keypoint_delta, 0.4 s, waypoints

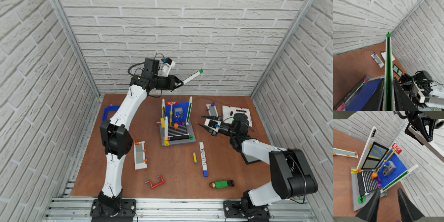R 192 698 489, -84 17 52, 34 -58 74, 35. L 72 563 622, 85 39 35, 52 -62 -58, 16. Camera 897, 1 78 62, 100 -1 0

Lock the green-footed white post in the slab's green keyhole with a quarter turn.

R496499508501504501507500507 L520452477492505516508487496
